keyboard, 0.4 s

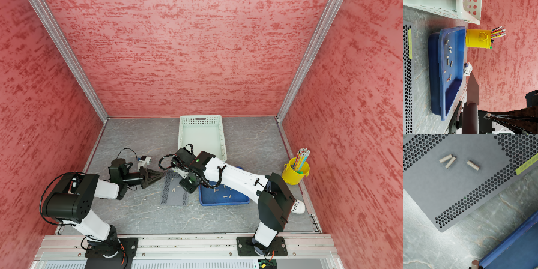R -51 762 349, -21 97 15, 62 1 79, 4. L -189 782 403, 97 13 21, 13 -99 3, 10. Camera 888, 0 77 64, 100 0 0

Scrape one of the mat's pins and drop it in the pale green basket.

R> a6 f9 w2 i1 q1 x4 L> d28 s23 e6 x10
